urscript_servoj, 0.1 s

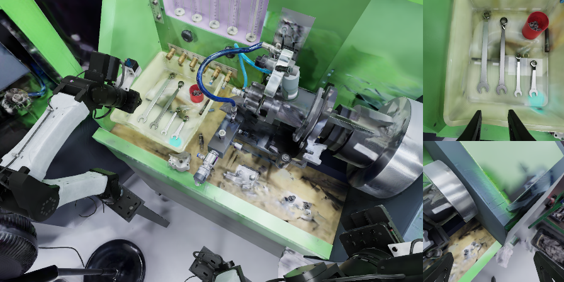R joints -37 72 119 -83 0 0, 206 -389 450, 65 -49 -59, -61 -80 0, 95. L joints 17 66 59 -54 3 6, 273 307 186, 50 10 -86, 18 -98 -1, 32. Camera 45 -152 853, 34 23 -91, 56 -83 0
servoj([-0.6527, 1.2584, 2.0702, -1.4404, 0.0000, -0.0067]) # right
rq_move(0) # right
servoj([0.3033, 1.1436, 1.0370, -0.9352, 0.0508, 0.1090]) # left
rq_move(169) # left

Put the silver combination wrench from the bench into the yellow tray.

servoj([0.3084, 1.1546, 1.0320, -0.9139, 0.0721, 0.0997]) # left
